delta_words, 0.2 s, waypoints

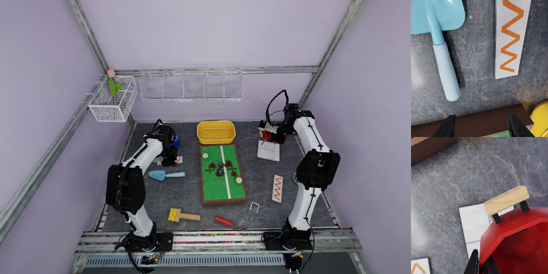R 351 723 578, -27 93 25, 44 -11 89, 4. L -172 777 476, 14 97 19, -2 -19 98, 52. Camera 877, -1 77 64, 100 1 0

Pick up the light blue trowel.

R right 7 down 7 near 17 tipnear 7 tipright 1 close 4 L left 12 down 18 near 24 tipnear 7 ccw 1 tipleft 3 close 1
